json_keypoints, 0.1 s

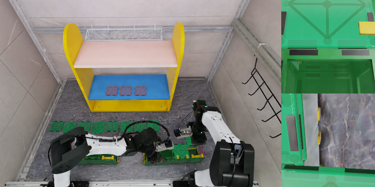R 220 -326 96, -3 0 -100, 100 5 -3, 70. L 156 -164 79, 3 -74 -67, -100 -4 0, 81. Camera -123 -52 888, 64 0 -77, -1 -100 -1
{"right": {"points": [223.6, -325.7, 216.4, 174.5, -328.2, 97.9, 264.8, -323.9, 94.9]}, "left": {"points": [151.9, -74.9, 158.9, 105.4, -166.5, 78.9, 206.2, -162.1, 79.0]}}

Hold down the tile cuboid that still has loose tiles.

{"right": {"points": [222.9, -324.8, 218.8, 173.9, -327.5, 102.3, 252.8, -323.8, 96.0]}, "left": {"points": [151.9, -74.9, 158.9, 111.7, -166.2, 78.9, 200.0, -162.4, 79.0]}}
